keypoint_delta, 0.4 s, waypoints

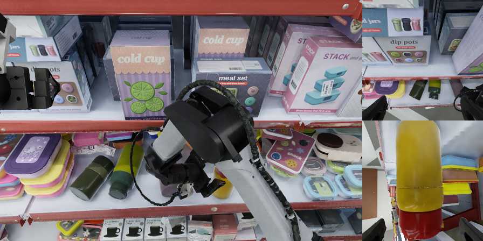R 114 609 413, 77 50 39, -44 -3 90, 93. L -278 243 347, -1 55 83, 100 0 2, 93. Camera 757, 1 68 73, 100 -1 0

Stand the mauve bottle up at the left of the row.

R468474486464554484506497500 L500500500
